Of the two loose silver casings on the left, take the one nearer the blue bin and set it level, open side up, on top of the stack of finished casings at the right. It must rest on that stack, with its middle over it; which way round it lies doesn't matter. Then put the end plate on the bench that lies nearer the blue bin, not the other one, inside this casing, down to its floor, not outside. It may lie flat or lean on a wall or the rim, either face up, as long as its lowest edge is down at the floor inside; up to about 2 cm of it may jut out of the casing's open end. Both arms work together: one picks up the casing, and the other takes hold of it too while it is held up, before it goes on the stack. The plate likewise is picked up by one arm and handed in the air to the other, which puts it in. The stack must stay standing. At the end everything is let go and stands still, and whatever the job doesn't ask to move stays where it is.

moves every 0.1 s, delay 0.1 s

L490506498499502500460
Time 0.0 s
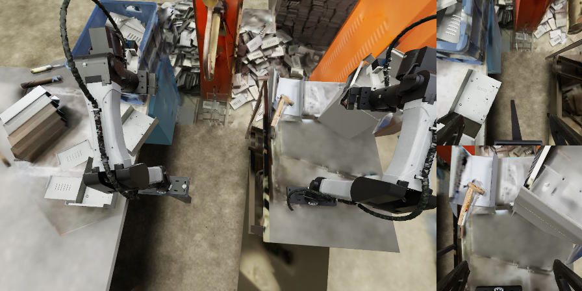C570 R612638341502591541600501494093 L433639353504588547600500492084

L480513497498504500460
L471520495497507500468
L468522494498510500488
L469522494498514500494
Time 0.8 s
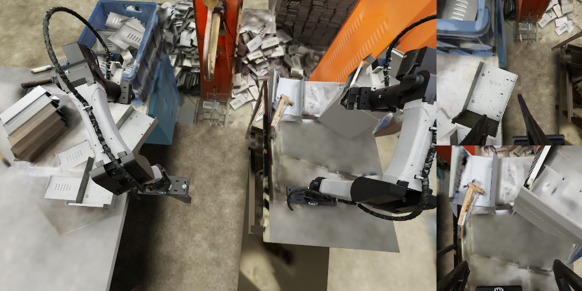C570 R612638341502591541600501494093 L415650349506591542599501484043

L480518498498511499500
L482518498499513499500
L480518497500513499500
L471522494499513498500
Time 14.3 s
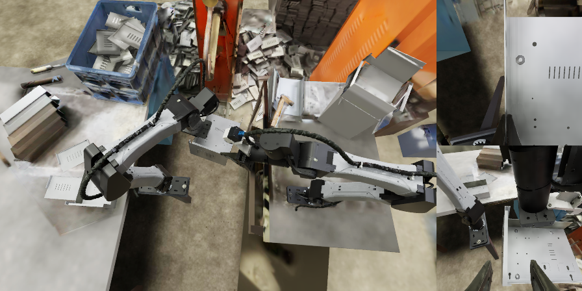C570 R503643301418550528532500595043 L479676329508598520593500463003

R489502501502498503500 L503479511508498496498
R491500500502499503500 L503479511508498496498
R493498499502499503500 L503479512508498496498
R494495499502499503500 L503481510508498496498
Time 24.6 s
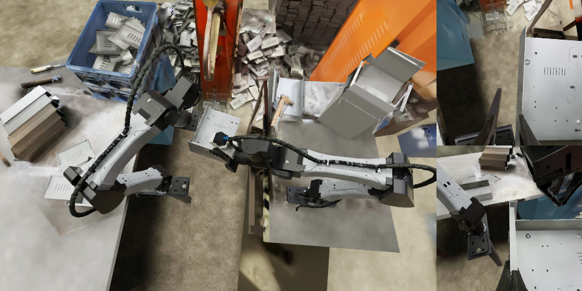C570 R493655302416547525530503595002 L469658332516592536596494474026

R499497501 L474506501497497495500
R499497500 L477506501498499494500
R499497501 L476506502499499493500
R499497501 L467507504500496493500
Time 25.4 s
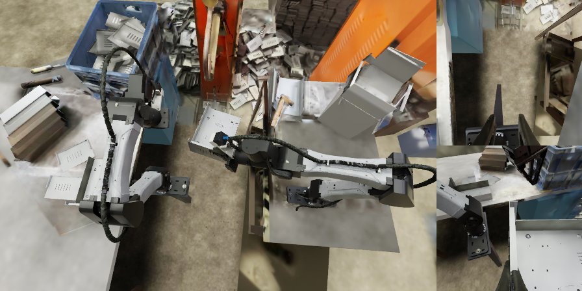C570 R494652303416546528533502595002 L442665333513593534599487496026

R511490501500507497499 L479503505503501495500
R516491501499509494499 L480504506503503495500
R521492502499512492499 L476505507503502495500
R527490503499515490499 L467507507503499495500
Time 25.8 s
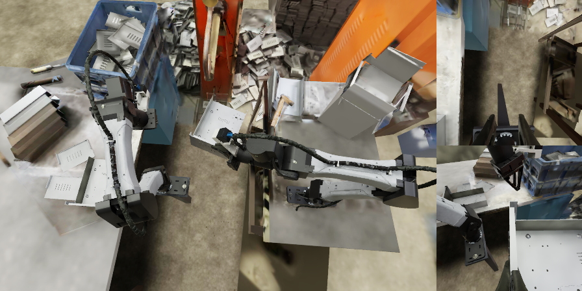C570 R497645303418545536540499592002 L431667333514593533599485502026

R524495503499513491499 L477505507503501496500
R526495505499515490499 L477504508505502497500
R528498506499516489499 L473504509505501497500
R531497505499518487499 L464505508505498497500
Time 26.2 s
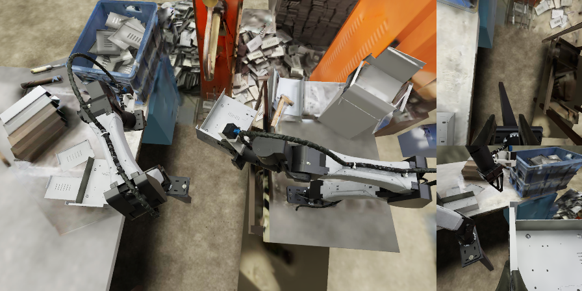C570 R501637304424547546550496587002 L421670332514594533598483507026

R528501505499515488499 L474503509505500498500
R531500507499516488499 L473501509506500499500
R534501508499517488499 L470500509507500500500
R537499508499519487499 L460502508507497500500
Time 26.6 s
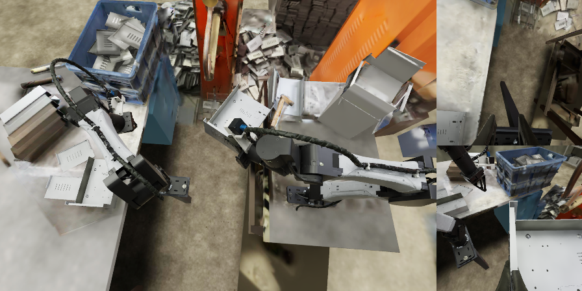C570 R506631305431548554559494581002 L412674331514594532598482511026

R532504507499516488499 L469499510507499500500
R534505509499517487499 L467496511508500502500
R538509511499518486499 L464495511509499503500
R541506511499520485499 L457498509508497503500
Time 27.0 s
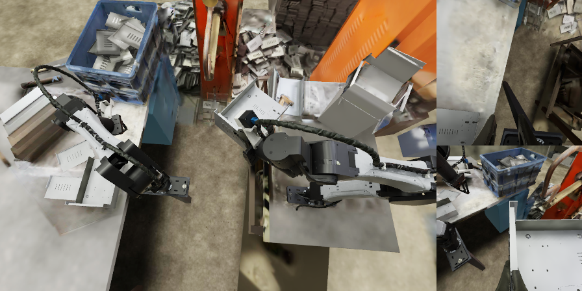C570 R514623307440549563570494571002 L400677330511594533597482517026

R535510510500517486499 L466498510507499502500
R537512511500517486499 L465497509508499503500
R539515512500518485499 L462497508508499503500
R544512514499520485499 L454499506508497504500
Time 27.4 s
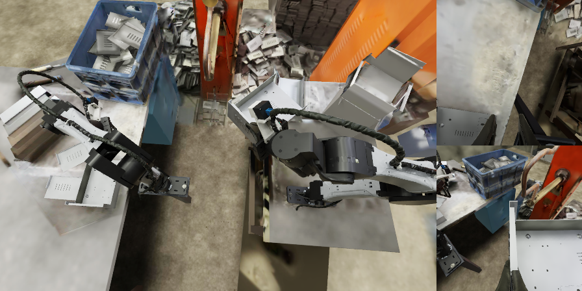C570 R520619309447550569577494563002 L390679329509594533597483520026

R538511513500518486499 L463498508507499503500
R541512515500519486499 L464499508507499504500
R544515517500520485499 L461499507506498505500
R549514519499522484499 L454501505506496505500
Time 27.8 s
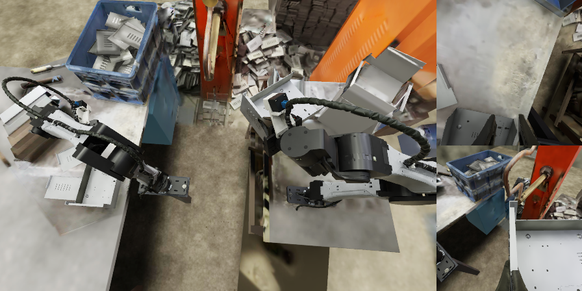C570 R529614312457550576586496551002 L378683328505594534596486524026

R542514516500518485499 L462500505506497504500
R544513516500518485499 L463504505504496504500
R547515517499519485499 L462508506501494504500
R553512519499521486499 L455513506499492504500
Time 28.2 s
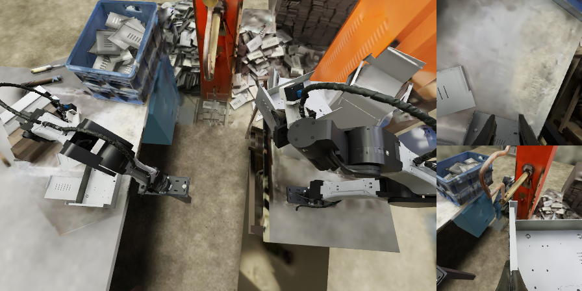C570 R536613317467551580591496540002 L369686328503594534595487527026

R546511515499518487499 L462511504499492504500
R548510514499518487499 L467514504497490504500
R551510515499518488499 L471517505495488503500
R556510518498520488499 L470522507493486502500
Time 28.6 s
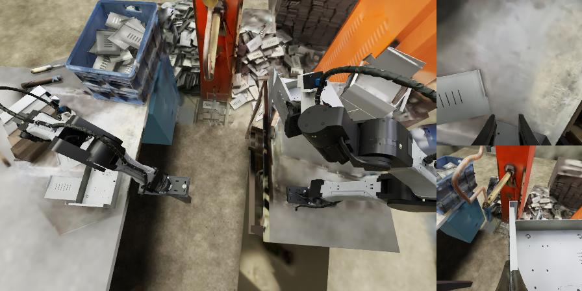C570 R549610324480549585597500523002 L360694327499596527592491537026

R558509518497521488499 L473523508493486502500
R556510516496520488499 L477520509493487502500
R552511515495519488499 L480516509494488502500
R536516509494512487499 L483508508497491503500
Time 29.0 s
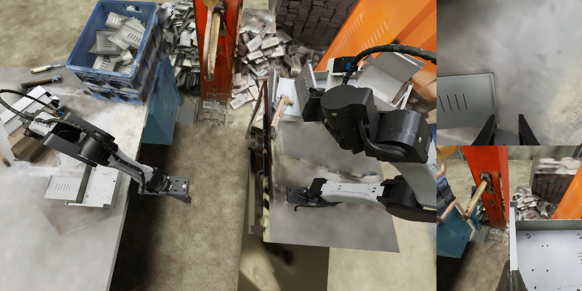C570 R563606330496547588600502503002 L356701328498598517589494546026

R533515509493511488499 L486505507498492502500
R534515511492511490499 L488503506499494502500
R541513516491514491499 L488504507499494502500
R530514511492510491499 L491504507500496501500
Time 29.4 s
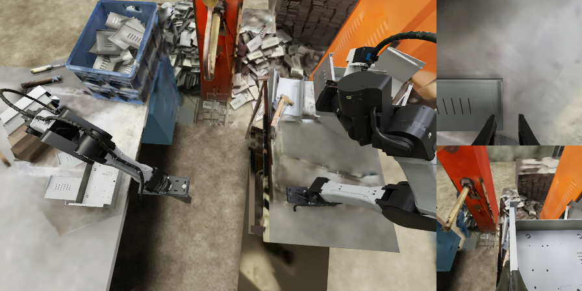C570 R576604335511547588599502486002 L353704328496599512586497551026

R527515513491509492499 L493502507501497501500
R526517517491509493499 L493499507502497501500
R534517523491512494499 L493498508503498501500
R525518518491509494499 L493498508503498501500
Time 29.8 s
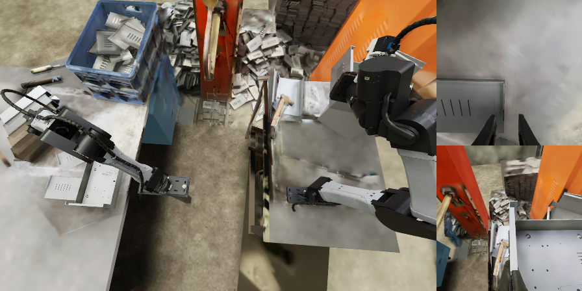C570 R585603339521547586597502475002 L353704328496599511585497552026

R521518520490507495499 L493498508503499501500
R523518523490507496499 L494498508503499501500
R530518529491509497499 L494498508503499501500
R523520523491507496499 L494498508503499501500
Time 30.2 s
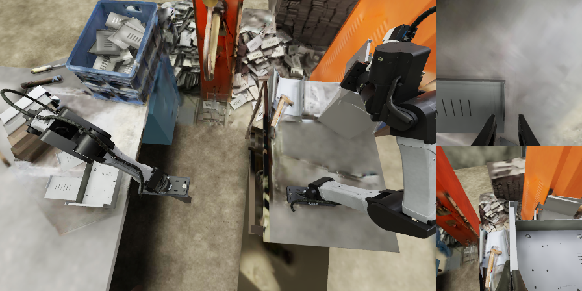C570 R595602346531547583593502464002 L353704328496599511585498552026

R520521524491506497499 L494498508503499501500
R522520527491506498499 L494498508503499501500
R529520532492508499499 L495498507503499501500
R523521526491507499499 L497499506
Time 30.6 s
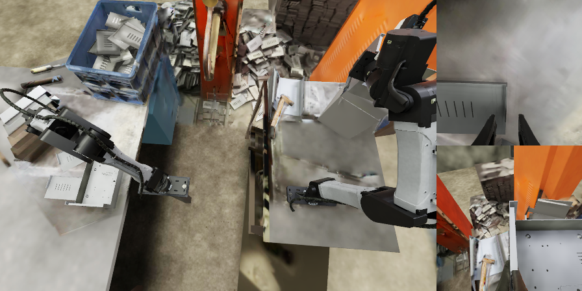C570 R605603354540547579589501454002 L352704329494599512585498553026

R521522526492505499499 L500500504
R523521528492506499499 L500500503
R528521533493507499499 L501500503
R523521527493506499499 L501500503
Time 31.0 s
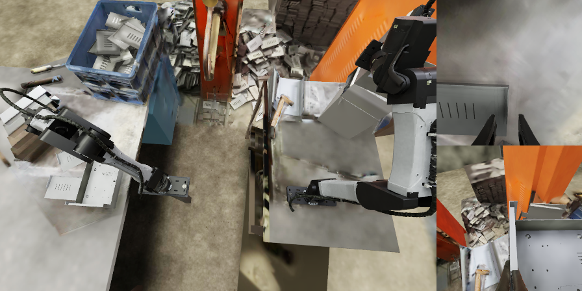C570 R612604362546548575585501447002 L351704329494599512585499553026

R522523528493505500499 L501500503
R523523529493506500499 L501500503
R526522532493506500499 L501500503
R522523527493506500499 L501500503
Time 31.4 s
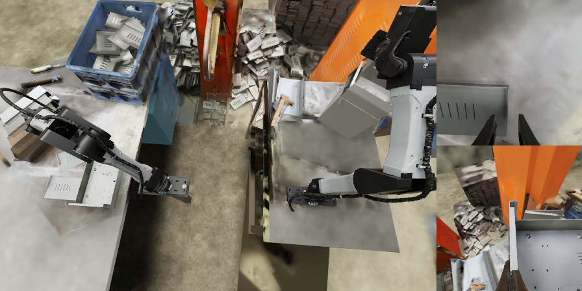C570 R619605371551547572581501442002 L351704329494599513585498553026

R519524523492505500499 L501500503
R516522518493504500499
R516520516494504500499
R515521514493504500499
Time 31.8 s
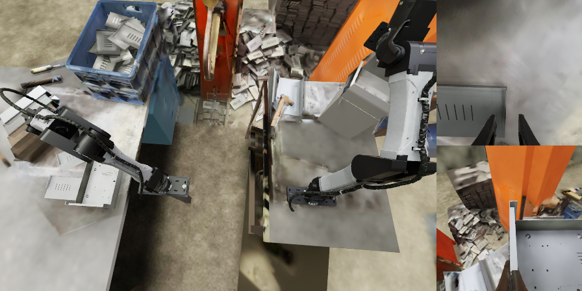C570 R624606375553547570579501439002 L352704330495599514585497553026

R512522514492503500499
R509522512492503501499
R509523510492503501499
R510524509492503501499
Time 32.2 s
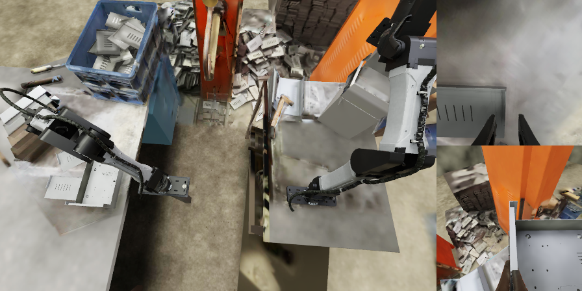C570 R626606379555547569578501438002 L352704330495599514585497553026

R510524509492503501499
R510524509492503501499
R508524508492503501499
R506523506492502501499
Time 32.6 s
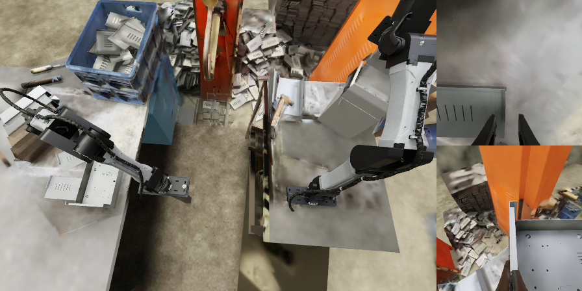C570 R628607381556547568577501437002 L352704330495599514585497553026

R505522504492502501499
R504521503492502501499
R504522503492502501499
R504524503492502501499
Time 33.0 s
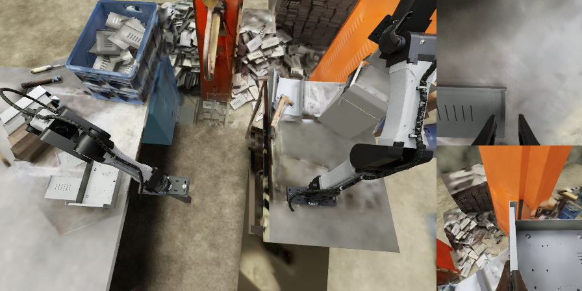C570 R628606381556546569577501436002 L352704330495599514585497553026

R504525503491502501499
R504525503491502501499
R504525503491502501499
R504525503491502501499
R504525503491502501499
R503524502492502501499
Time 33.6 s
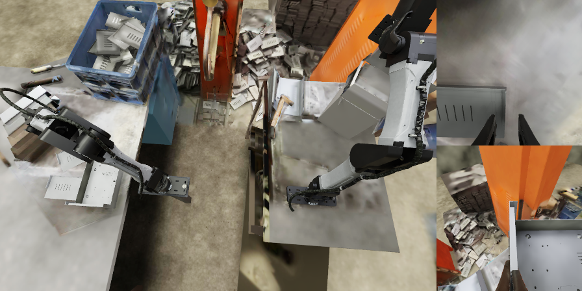C570 R628609382556548568577500436002 L352704330495599514585497553026

R503519499493502501499
R502512497495501500499
R502509496496501500499
R502509496497501500499
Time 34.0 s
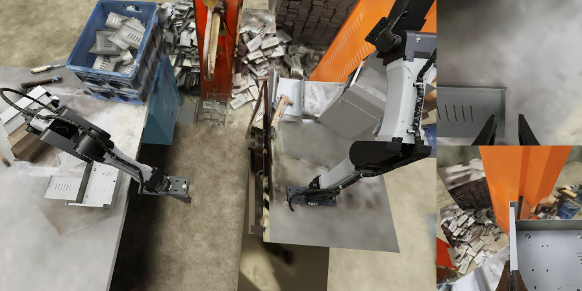C570 R628610383556549567577499436002 L352704330495599514585497553026

R501509497497501500499
R501509497496501500499
R501507497497501500499
R501507497497501500499
R501507497497501500499
R501507497497501500499
R501507497497501500499
R501507497497501500499
R501506497
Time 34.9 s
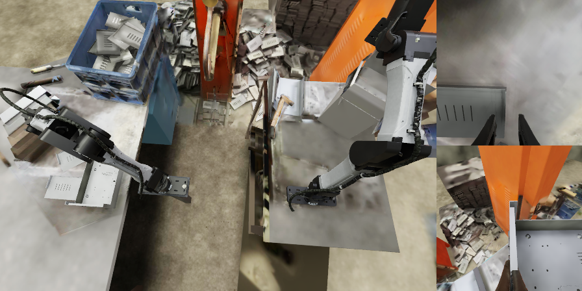C570 R629611382556550566577498436002 L352704330495599514585497553026

R501506497
R501504498
R500502499
R500500498
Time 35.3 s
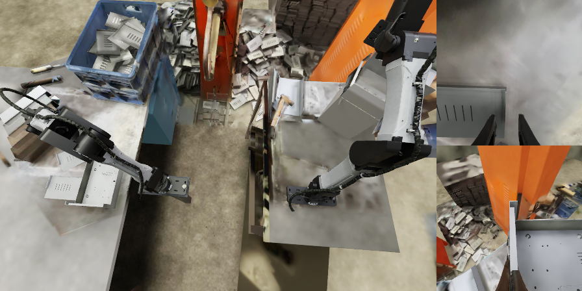C570 R629612382556552565577497436002 L352704330495599514585497553026

R501500499
R500510499 L500505497500501500500
R500520499 L500510494500503500500
R500529498 L501514494500504500500
R499522497505500500499 L503518494499504499500
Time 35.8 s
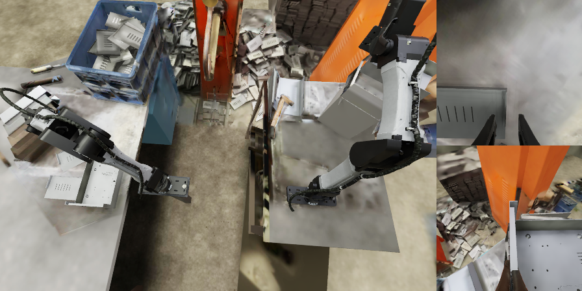C570 R629624383556557560577492436002 L351704330493599515586498551026

R499500498509500499499 L504516494499503498500
R500489499512500498499 L504514494
R500490500511500499499 L503513494
R499493499509500499499 L504511494
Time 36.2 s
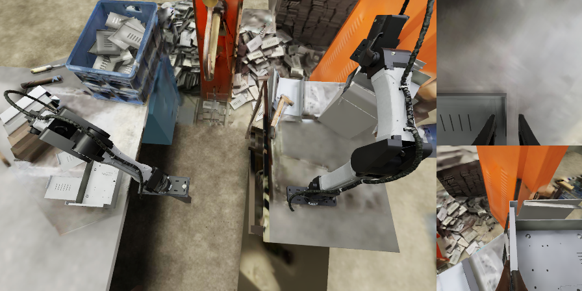C570 R629630382556556561576493436002 L351707330494599514587498549026

R499495499507500499499 L504512494
R499497499506499499499 L505512494
R499497497505499500499 L505511494
R499500497504499500499 L505510494
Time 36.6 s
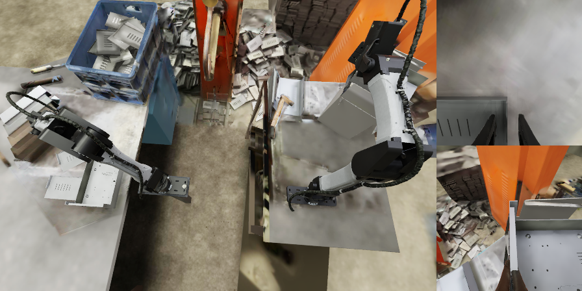C570 R629632382557553563576495435002 L351709330494599514587498549026

R498502497 L505508494
R498504497 L505507494
R498505497 L506507494
R498507497 L506507494
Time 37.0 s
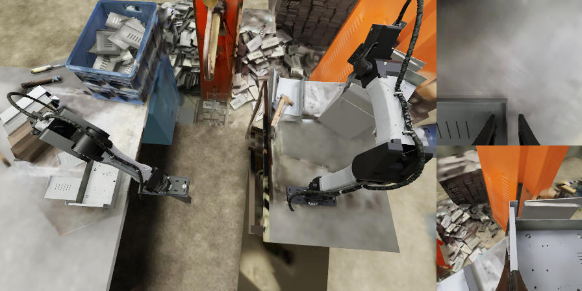C570 R629632382557550565576497435002 L351709330494599514587498549026

R498510497 L506507494
R497512496 L506507494
R498512497 L506507494
R498512497497499501499 L505505495
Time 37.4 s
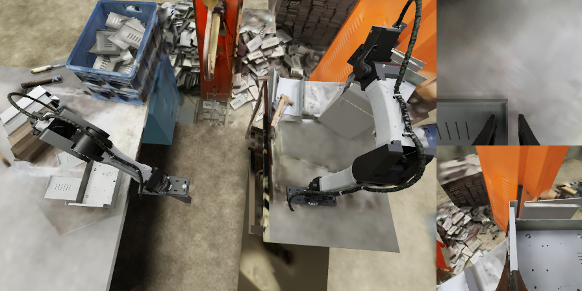C570 R629632382557548566576499435002 L351710329494599514587498549026

R498512498496499501499 L503503497
R498513498496499501499 L502501499
R498513498496499501499
R498513498496499501499
R498512498496499501499
R498513498496499501499
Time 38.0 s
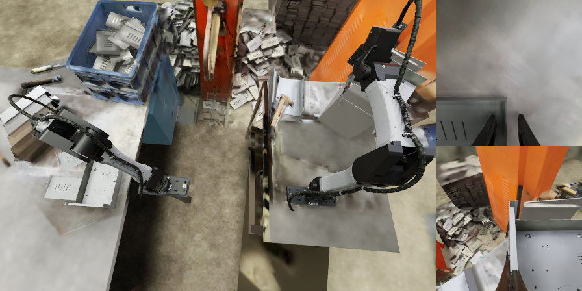C570 R629632382558548566576499435002 L352711329495599514587498549026

R498512498496499501499
R497512498496499501499
R497513498495499502499
R497513498495499501499
R498512497495499501499
R497513498495499501535 L501501500500500499474
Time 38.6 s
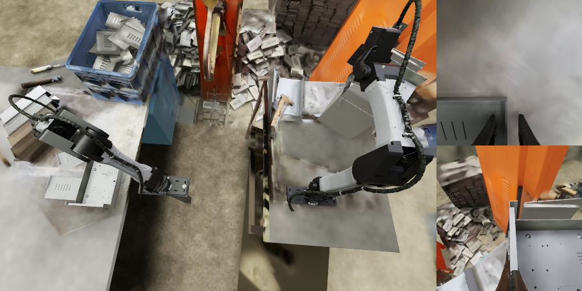C570 R629632382558548566576499435002 L352711329495599514587498549026

R498513498495499501535 L501501499500500499474
R497513498496498502523 L504501500500500499491
R496513499497498503500 L503501500
R495513499497498504500 L503501500
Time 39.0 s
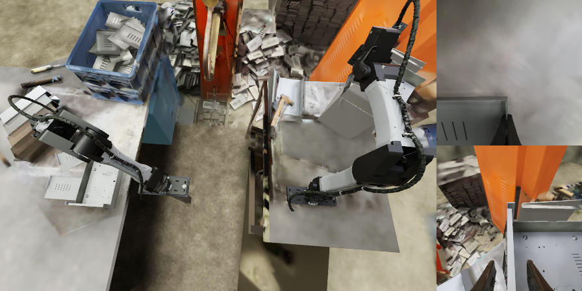C570 R630632382559548565575496434036 L351711329494599515587498549002

R495511499498498504500 L503501500
R495511499498498504500 L503501500
R495510499498498504500 L503501500
R495510499498498504500 L503501500
R495510499498498504500 L503501500
R495510499498498504500 L503501500
R495510499498498504500 L503501500
R495510499498498504500 L503501500
R495508499498498504500 L503501500
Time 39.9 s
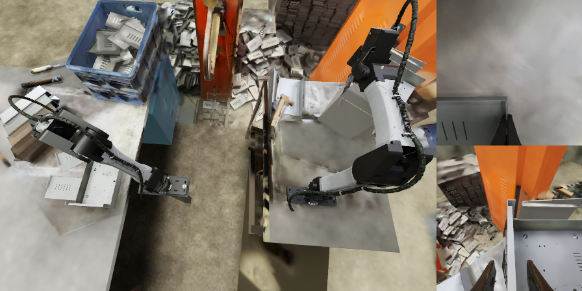C570 R629634382558549565576496435036 L351711329494599515587498549002

R496506499498499503500 L503501500
R497504499 L503501500
R498502500 L503501500
R498501500 L503501500
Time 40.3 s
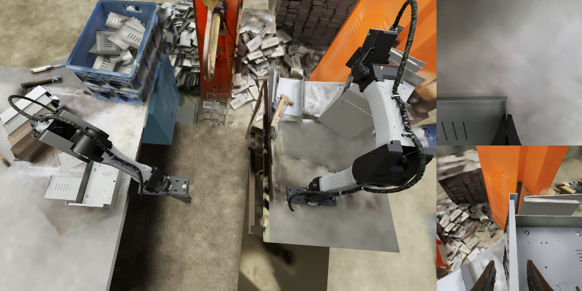C570 R629635381557550564576496435036 L351711329494599515587498549002

L503501500
L503501500
L503501500
L503501500
L503501500
L503501500
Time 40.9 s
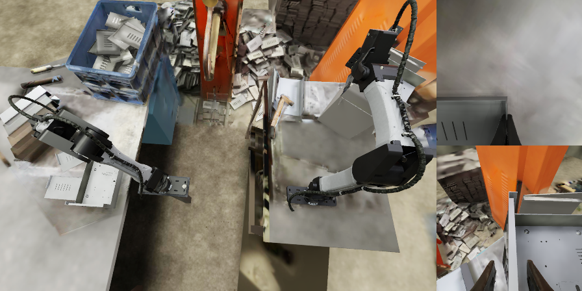C570 R629635381557551564576496435036 L351711329494599515587498549002

L503501500
R500498501 L503501500
R500498502 L503501500
R500498502 L503501500
R496486497 L503489502
R491475492 L503477505
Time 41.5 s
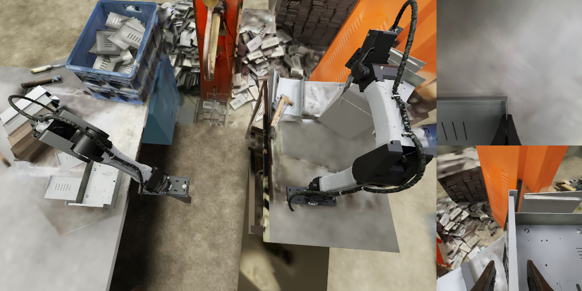C570 R629635381557552564576496435036 L351711329494599515587498549002

R480459482500496499492 L507455507500502499499
R469452474499493498492 L510434508500504500499
R467465470496489496495 L517433504502509504498
R470481471494486495500 L526437499504513507498
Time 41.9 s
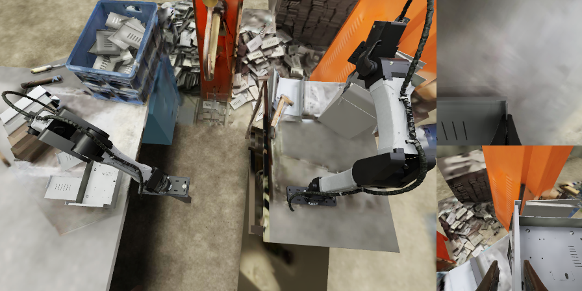C570 R620620374552550570581497441029 L355700329498599514589495546002

R475499476491486494500 L533449492504516507498
R475511483489484493500 L538463492504517506498
R473518488488482493500 L539471495503519505498
R473518488489481493500 L540474498504519506498
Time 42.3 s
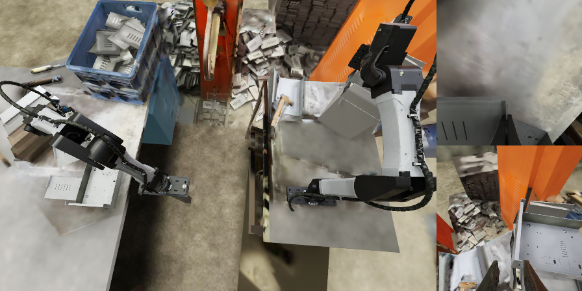C570 R613620368544552573588490454029 L368692325499599516595496532002

R473513487491481493500 L540473502505520506498
R473509487492481493500 L540473504505519506498
R472508487492481493500 L540474505505519506498
R480509491493486494500 L528479505505514505498
